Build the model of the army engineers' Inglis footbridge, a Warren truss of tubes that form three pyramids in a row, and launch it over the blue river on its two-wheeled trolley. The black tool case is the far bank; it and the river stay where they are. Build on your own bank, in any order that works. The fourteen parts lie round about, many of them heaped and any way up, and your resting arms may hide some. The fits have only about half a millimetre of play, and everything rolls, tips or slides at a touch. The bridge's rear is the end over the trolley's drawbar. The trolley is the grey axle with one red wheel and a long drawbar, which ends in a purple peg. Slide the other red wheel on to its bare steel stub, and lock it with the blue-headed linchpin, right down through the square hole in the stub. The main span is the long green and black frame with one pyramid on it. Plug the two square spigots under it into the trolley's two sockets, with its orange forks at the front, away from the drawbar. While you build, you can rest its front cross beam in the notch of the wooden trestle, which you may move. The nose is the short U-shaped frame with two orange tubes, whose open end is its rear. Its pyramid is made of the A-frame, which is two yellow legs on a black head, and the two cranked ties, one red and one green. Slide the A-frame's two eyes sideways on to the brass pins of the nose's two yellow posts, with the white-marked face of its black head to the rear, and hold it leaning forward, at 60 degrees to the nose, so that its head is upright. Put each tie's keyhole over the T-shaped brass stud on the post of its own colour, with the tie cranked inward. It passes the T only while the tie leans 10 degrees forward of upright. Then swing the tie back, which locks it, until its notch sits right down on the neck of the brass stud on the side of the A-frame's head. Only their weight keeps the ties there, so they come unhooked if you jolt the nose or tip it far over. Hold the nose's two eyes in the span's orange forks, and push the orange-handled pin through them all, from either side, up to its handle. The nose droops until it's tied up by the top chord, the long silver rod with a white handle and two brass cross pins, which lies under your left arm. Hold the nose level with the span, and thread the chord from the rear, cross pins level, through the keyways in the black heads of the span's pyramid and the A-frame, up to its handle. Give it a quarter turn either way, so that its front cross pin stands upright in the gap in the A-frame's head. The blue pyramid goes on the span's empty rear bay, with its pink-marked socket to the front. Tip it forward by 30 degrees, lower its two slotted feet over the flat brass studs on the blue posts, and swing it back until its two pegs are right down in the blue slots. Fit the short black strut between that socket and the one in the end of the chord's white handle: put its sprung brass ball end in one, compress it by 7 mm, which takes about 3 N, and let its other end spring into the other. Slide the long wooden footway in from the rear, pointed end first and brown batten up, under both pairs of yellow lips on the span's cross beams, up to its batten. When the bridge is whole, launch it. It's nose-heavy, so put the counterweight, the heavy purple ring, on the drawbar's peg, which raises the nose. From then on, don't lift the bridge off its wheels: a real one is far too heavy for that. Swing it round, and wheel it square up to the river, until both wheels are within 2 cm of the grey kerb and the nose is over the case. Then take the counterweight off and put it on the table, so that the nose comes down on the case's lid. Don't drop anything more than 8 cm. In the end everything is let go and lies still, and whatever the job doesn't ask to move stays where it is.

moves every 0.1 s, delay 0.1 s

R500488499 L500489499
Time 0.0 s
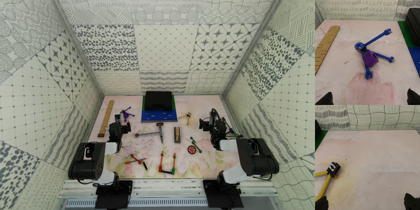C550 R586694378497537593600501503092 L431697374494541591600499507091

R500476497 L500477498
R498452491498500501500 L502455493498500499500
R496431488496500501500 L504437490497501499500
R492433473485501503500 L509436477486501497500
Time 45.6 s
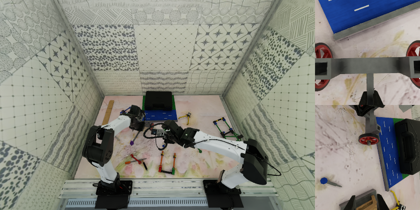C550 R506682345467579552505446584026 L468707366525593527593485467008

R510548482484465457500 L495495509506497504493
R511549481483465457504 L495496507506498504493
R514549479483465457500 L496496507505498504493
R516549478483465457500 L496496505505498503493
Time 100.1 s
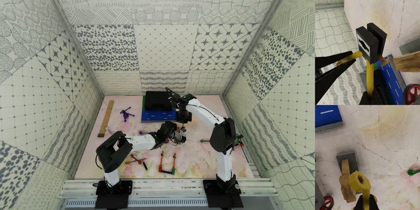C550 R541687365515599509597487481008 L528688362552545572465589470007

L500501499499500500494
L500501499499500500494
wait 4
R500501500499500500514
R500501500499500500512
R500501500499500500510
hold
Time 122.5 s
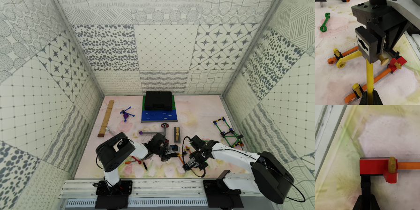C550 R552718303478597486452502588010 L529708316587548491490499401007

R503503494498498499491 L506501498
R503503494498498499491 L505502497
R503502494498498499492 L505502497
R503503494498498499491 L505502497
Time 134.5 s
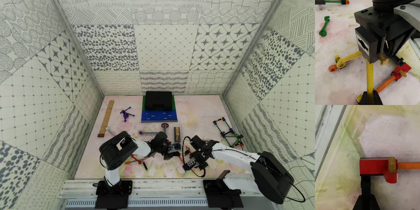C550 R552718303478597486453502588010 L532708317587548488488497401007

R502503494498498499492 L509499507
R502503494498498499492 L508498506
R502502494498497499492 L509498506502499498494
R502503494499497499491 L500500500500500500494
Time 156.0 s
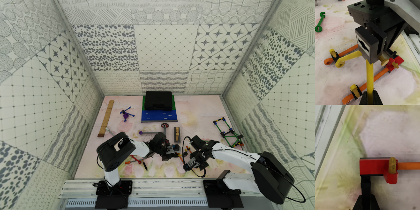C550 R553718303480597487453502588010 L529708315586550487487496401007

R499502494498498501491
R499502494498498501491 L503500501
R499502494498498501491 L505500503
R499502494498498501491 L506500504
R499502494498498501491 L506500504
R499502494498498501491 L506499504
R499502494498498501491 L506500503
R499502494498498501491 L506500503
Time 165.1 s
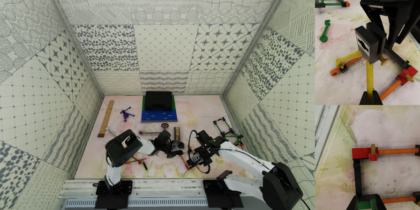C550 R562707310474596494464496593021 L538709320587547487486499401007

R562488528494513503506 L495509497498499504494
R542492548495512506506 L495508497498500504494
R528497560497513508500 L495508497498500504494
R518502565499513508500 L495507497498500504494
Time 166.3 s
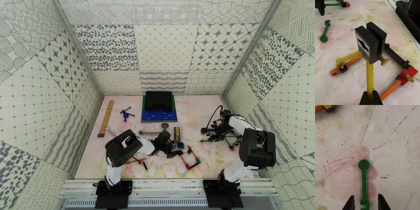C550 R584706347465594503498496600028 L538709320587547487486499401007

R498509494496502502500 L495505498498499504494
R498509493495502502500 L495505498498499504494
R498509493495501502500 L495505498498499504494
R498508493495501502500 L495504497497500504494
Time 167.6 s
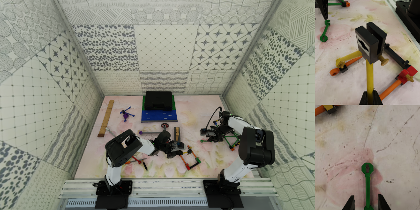C550 R584709345463593500499500600028 L537709320587547487486499401007

L496501498498500503494
L496500498498500503494
L496500498498500503494
L496500498498499503494
L496499498498499503494
L496499498498499503494
L496499498498500503494
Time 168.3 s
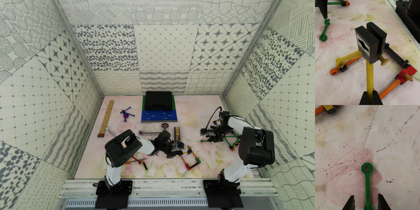C550 R584709345463593500499500600028 L537709320587548487486498401007

L496498498498500503494
L497498498
R500506502 L497498499
R499513502 L497498499
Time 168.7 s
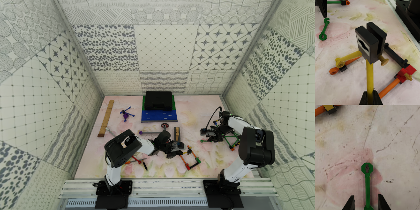C550 R584709345463593500499500600028 L537709319587548487486498401007

R499514502500500499500 L497498499
R498518499 L497497499
R497518499 L497497499
R496519498 L497497499
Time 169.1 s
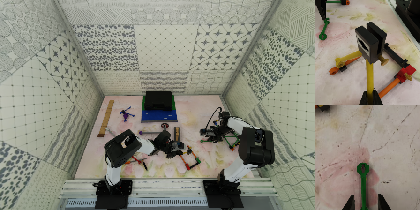C550 R584711346463593503500497600028 L537709319586549487487498401007

R497516497 L498497499
R497515497 L498497499
R497515497 L498496499
R496517497497500499500 L498496499
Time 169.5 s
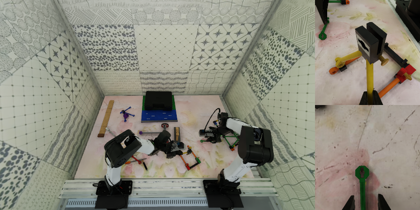C550 R583714347464593503500497600028 L537709319586549487487497401007

R496516496497500499500 L498496499
R497513496497500499500 L498496500
R499511496497500499500 L498495500
R500509496497500499500 L498495500
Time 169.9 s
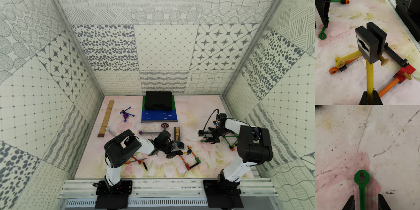C550 R582716347464593503500496600028 L537709319586549487487497401007

R500509495496500500500 L498495499
R499509495496500500500 L498495500
R499509495496500500500 L498495500
R500507496497500499500 L499495500
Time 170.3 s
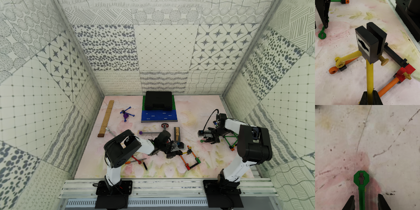C550 R582717346463593502500498600028 L537709319586549487487497401007

R500504497 L498495500
R500502498 L499495500
L499494500
L498494500
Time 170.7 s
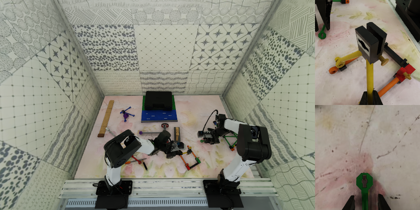C550 R582718346464593500500500600028 L537709319586549487487497401007

L499494500
R500500500500500500472 L499494500
R500500500500500500472 L499494500
R500500500500500500489 L499494500
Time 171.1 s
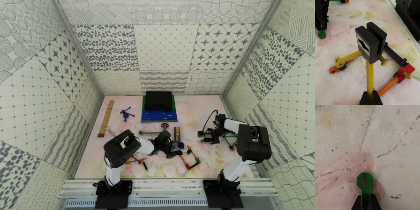C550 R582718346464593500500500600006 L536709319586550487487497401007

R500500500500500500495 L500495501
R500500500500500500495 L501496501
R500500500500500500495 L502496501
L502497502
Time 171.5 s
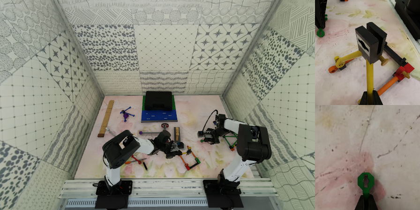C550 R582718346464593500500500600006 L536708319585551486487496401007

L502497502
L502497501
L502497501
L502498502
L502498501
L501499501
hold
L501500501
hold
L501501501
L501501501
L501502501
L501502501
L501502501
L501503501
L501503501
L501504501
L501504500
L500504500
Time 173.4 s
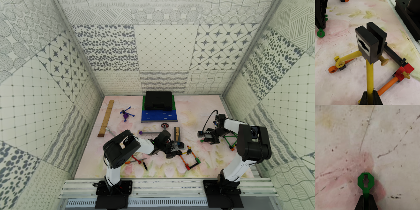C550 R582718346464593500500500600006 L536709319585550487487496401007

L500504500
L499504500
L499504499
L499504499
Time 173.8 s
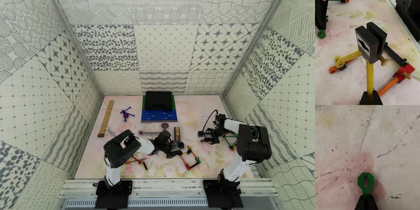C550 R582718346464593500500500600006 L537709319586550487487496401007

L499503499
R500490502 L498503499
R500480503502500500495 L498503499
R499474498497508499495 L498503499
R497469494492516498495 L498503498
R495471489486526498495 L498503499
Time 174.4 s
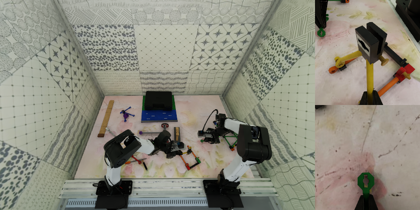C550 R582715345465594498505504600006 L537709319586550487487496401007

R495477485480533498495 L498503499
R495485481476538498495 L498503499
R495489481473540497495 L499502498
R495490482473541497495 L499502498
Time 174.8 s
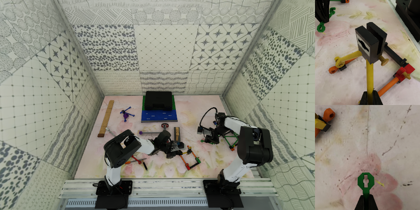C550 R580711340465593490537524590006 L537709319586550487487496401007

R495490484473541497495 L499502498
R496491484473542497495 L498502499
R496491485473543497495 L498502499
R495490486473543498495 L498502499
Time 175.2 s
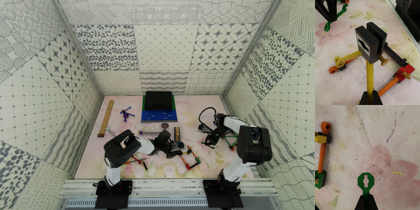C550 R579710334463591480568541561006 L537709319586550487487496401007

R494489487473543498495 L498502499
R493489487473543499495 L498502499
R493489488473543499495 L499502499
R492489488473543499495 L499502499
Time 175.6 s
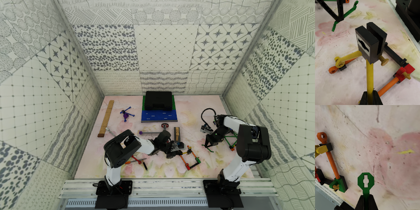C550 R577709330457586473586548518006 L537709319586550487487496401007

R491490486472543499495 L499501499
R491491484472543499495
R490492482471543499495
R490492482471543499495
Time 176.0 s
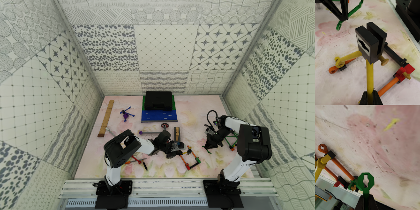C550 R575708326449581471585543470006 L537709319586550487487496401007

R489490483472543499495
R489490484474543499495
R488489485476542498495
R486491488481534499495
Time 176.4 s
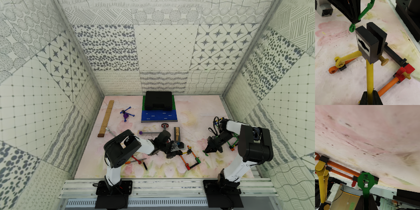C550 R572708319439574471566526429006 L537709319586550487487496401007

R485494491486527499495 L499500500
R486497495492518500495
R488499498497511500495
R492498502501506501495 L499499499
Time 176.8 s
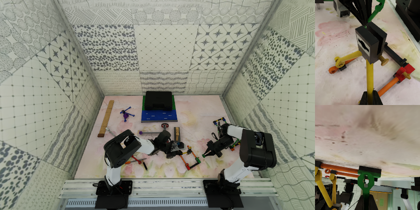C550 R569708315435572474550514414006 L537709319586550487487497401007

R495497504502503501495
R497495505503502501495
R498495504503502501495
R498494503503501501495 L499498499
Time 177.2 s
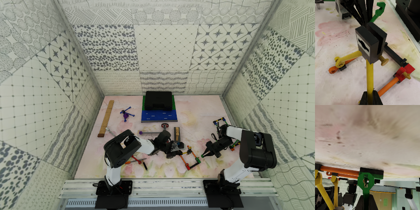C550 R568709316435572475548513413006 L537709319586550487487497401007

R498494502
R498495501 L499498500
R499497500 L499498500
L499498500
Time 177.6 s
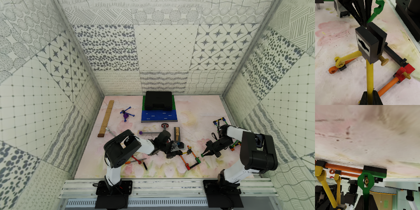C550 R568708317434572478547516413006 L537709319586550487487497401007

L499498499
L499497499
R497500497499499501495 L499497499
R495501495498499502495 L499497499
R493501494498498503495 L499497500
R492502494498498503495 L499497500
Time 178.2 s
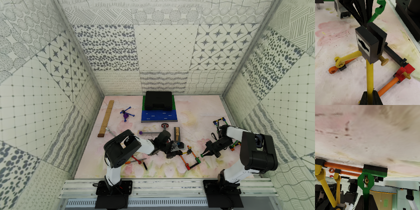C550 R566708315433571477547516413006 L537709319586550487487497401007

R494501496498498503495 L499497500
R497502498 L499496499
L499496499
R500502500 L499496499
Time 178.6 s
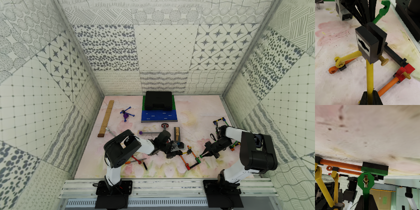C550 R565708315432569476548516414006 L537709319586550487487497401007

R500502500 L499496499
R500502499 L499495499
L499495499
L499495500
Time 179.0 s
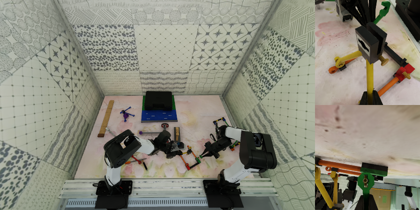C550 R565708314432569475548516414006 L536709319586550487487497401007

L499495500
L500496500
L501496500
L501497501
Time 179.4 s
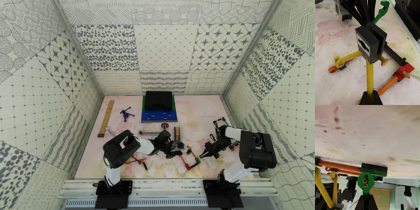C550 R565708314432569474549516414006 L536709319585551486486496401007

L502497501
L502497501
L502498501
L502498502
L502498502
L502498502
L502499501
L502499501
L501500501
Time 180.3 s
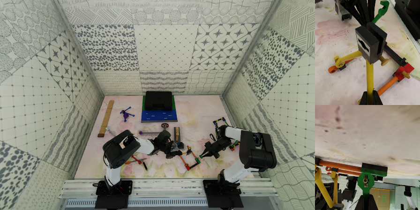C550 R565708314432569474549516414006 L536709319585551486487496401007

R497500499
R495500498
R493500497
R494501497 L501501501
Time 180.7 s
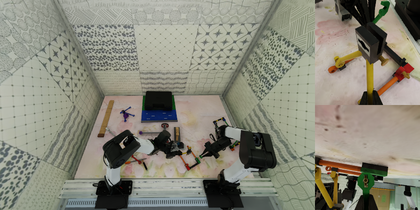C550 R564708314432568474549516414006 L536709319585551486487495401007

R496501498
R498501498 L501502501
R499501499 L501502501
R499501499 L501502501
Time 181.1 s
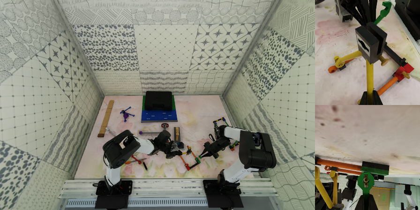C550 R564708314432568473549515414006 L536709319585551486487495401007

R499501499 L501503501
L501503501
L500503500
L500502500
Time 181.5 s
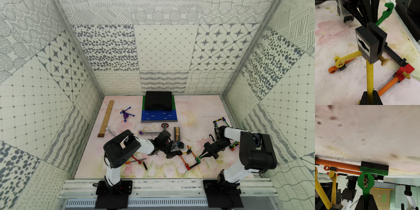C550 R563708314432569474548516414006 L536709319586550487487496401007

L499502499
L499502499
L499502500
R498500499 L499502500
R497500498501499500495 L499502499
R496500498 L499502499
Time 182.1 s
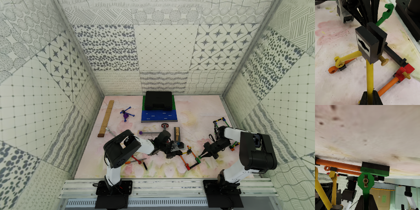C550 R563708313432569474549516414006 L536709319586550487487496401007

R497500498
R496500498
R494500497
R492499496 L499501499
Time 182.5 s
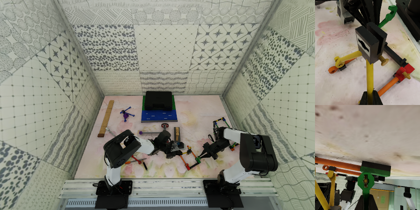C550 R562708313432569475550517415006 L536709319586550487487496401007

R492499496
R495499497
R497499499
R498499499
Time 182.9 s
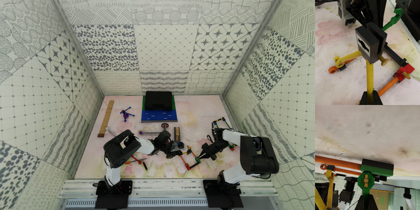C550 R560708312433570475550517415006 L536709319586550487487496401007

R498499499
R498499499
R499499499 L499500500
R499499499
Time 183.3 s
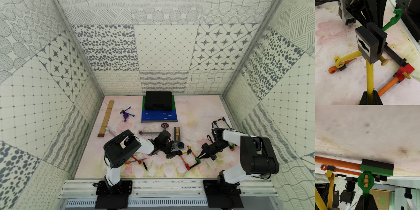C550 R560708312433570475549517415006 L536709319586550487487496401007

R499499499
R499499499
R499499499
L500500499
hold
L500499500
L500498500
L500498500
L500498500
L500497501
L500497500
L500496500
L500496500
R500498501495500498495 L500495500
R501497503490499494495 L500495500
R501497504487499492495 L500494501
R501498505486500490495 L500494501
R500500503486501492495 L501494501
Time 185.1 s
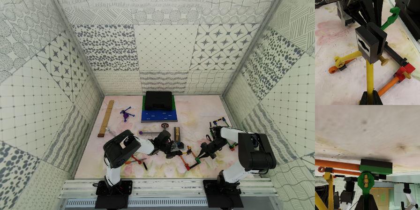C550 R559708312436569466551505414006 L536709319585550486486497401007

R498502502486502493495 L501494501
R499501501490502495495 L501494501
R499500501494502496495 L501493501
R500500501497501497495 L501493501
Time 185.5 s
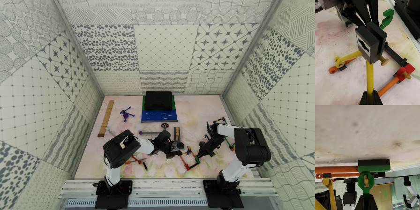C550 R559708313439568460550494414006 L536709319585551486486497401007

R500500501498500497495 L502493501
L502493501
L502492501
L502492502
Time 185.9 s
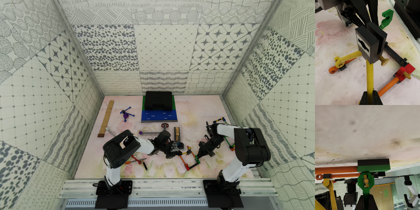C550 R559708312440569459550493414006 L536709319585551486486497401007

L502492502
L502492502
L502492502
L502492502
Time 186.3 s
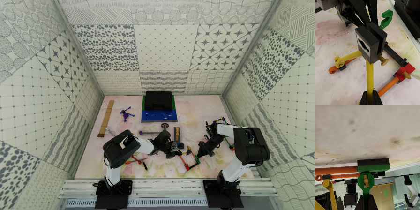C550 R559708313440569459550491414006 L536709319585551486486497401007

L502492502
L503490502500499498494
L504489503
L504488505500498497494
L504487508501498497494
L506487507501498497494
L510487506500499497494
L511487506500499497494
L510487507500499497494
L510487507501498496494
L509487507501498496494
L509487507501498496494
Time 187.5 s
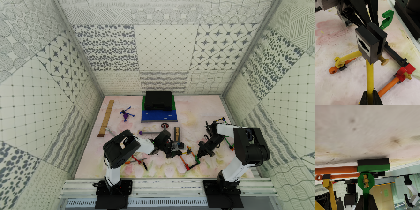C550 R559708313440569459550491414006 L536709319585551486486496401007

L509487507501499496494
L509487507501499496494
L509488507502499496494
L507489505502499496494
L506489504503500496494
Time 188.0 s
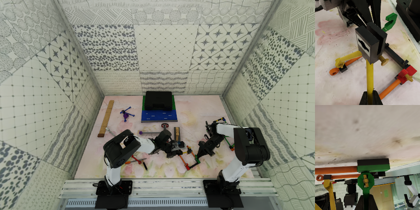C550 R559708313440569459550492414006 L537708320585551486487494401007

L505490504503500496494
L505490504504501496494
L505490504504501496494
L505490504504501496494
L504491503503501496494
L504491503503501496494
L504491503503501496494
L504491502503501496494
L504492502503501497494
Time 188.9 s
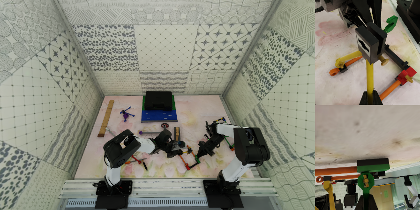C550 R559708313441569459550492414006 L537708320585551486487494401007

L504492502503500497494
L503493502502500497494
L503493503502500497494
L503493503502500497494
L500500500500500500494
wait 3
R499500500495500498495
R499500500491500496495
R499500501488500494495
R498500501487499493495
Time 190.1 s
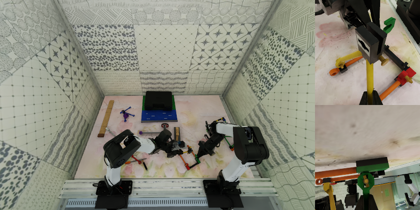C550 R559708313442568455549485414006 L537707320585550486487495401007

R498501501487499493495
R498501501486500493495
R498501500490500495495
R498501499494500496495
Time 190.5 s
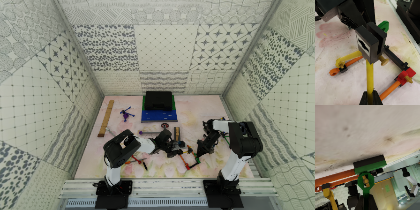C550 R559708314446565447547472417006 L538707320585550487487495401007

R499501499497499498495
hold
hold
hold
